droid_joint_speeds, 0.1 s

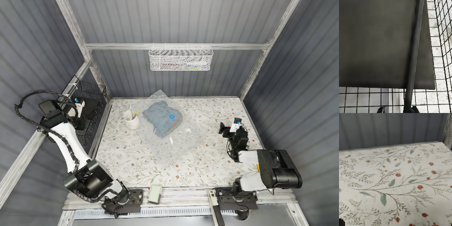R joints -3 83 17 53 5 3, 377 -337 129, 96 -13 -24, -14 -99 -3, 95. L joints 41 82 92 -60 18 42, 313 512 295, 64 15 -75, -4 -97 -23, 23. Camera -120 62 885, 63 -1 -78, -2 -100 0

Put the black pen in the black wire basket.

[0.00, 0.00, 0.00, 0.00, 0.00, 0.00, 0.00, 0.00, 0.00, 0.01, 0.00, 0.00, 0.00, 0.76]
